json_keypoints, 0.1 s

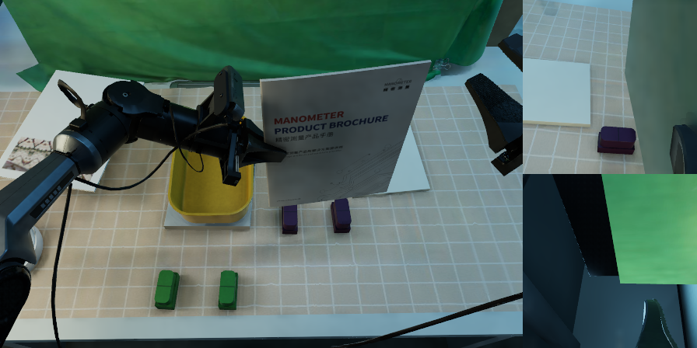R 266 -212 475, 84 53 12, 7 12 -99, 45. L 322 -11 257, 1 -91 -42, -99 -7 12, 5. Camera -4 5 732, 52 1 -86, 1 -100 -1
{"right": {"points": [165.5, -275.8, 460.3, 264.1, -215.9, 506.6, 268.5, -208.5, 442.6]}, "left": {"points": [321.1, 97.3, 307.7, 309.8, -12.3, 258.6, 334.7, -10.7, 255.6]}}

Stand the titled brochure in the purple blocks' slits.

{"right": {"points": [165.5, -275.8, 460.3, 264.1, -216.0, 506.9, 268.5, -208.4, 442.5]}, "left": {"points": [328.9, 90.8, 288.6, 316.7, -15.4, 233.2, 336.7, -15.7, 233.0]}}
